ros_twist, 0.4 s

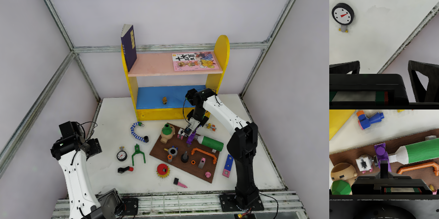R 361 -114 156, 0 4 -100, -65 -76 -3, 14. L 197 416 218, 35 22 -91, -47 88 3, 73. Camera -118 62 877, 65 -1 -76, -3 -100 -2

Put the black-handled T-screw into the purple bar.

right_twist: {linear: {x: 0.000, y: -0.001, z: 0.001}, angular: {x: 0.00, y: 0.00, z: 0.00}}
right_gripper: {position: 0.000}
left_twist: {linear: {x: 0.000, y: 0.000, z: 0.000}, angular: {x: 0.00, y: 0.00, z: 0.00}}
left_gripper: {position: 0.073}
